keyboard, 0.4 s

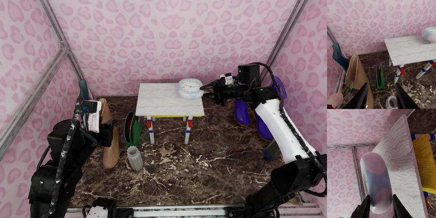R 161 524 526, -79 42 45, 36 91 -22, 34. L -205 476 345, 18 34 92, 98 0 -19, 44. Camera 892, -2 77 64, 100 2 0

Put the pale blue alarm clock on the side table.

R> a31 f20 w23 k1 q1 x34
